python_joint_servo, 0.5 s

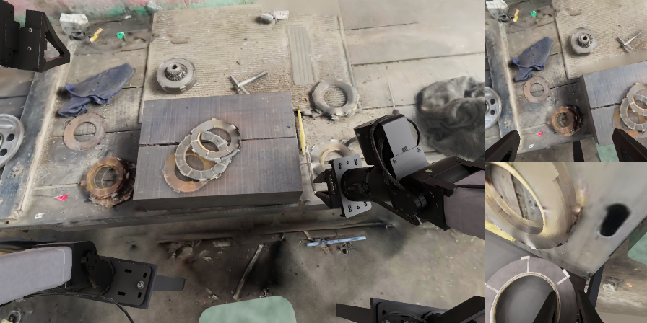R joints 32 82 38 -17 -17 101, 230 -97 48, 20 50 -84, -86 -32 -40, 23. L joints 11 75 99 -83 6 11, 276 350 321, 50 1 -87, -2 -100 -2, 92. Camera 24 2 597, 40 11 -91, 14 -99 -5
right.servo_j([0.566, 1.432, 0.655, -0.301, -0.304, 1.757])
right.gripper.move(0.023)
left.servo_j([0.197, 1.315, 1.726, -1.455, 0.102, 0.193])
left.gripper.move(0.092)

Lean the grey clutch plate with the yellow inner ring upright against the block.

right.servo_j([0.571, 1.442, 0.630, -0.283, -0.360, 1.778])
right.gripper.move(0.016)
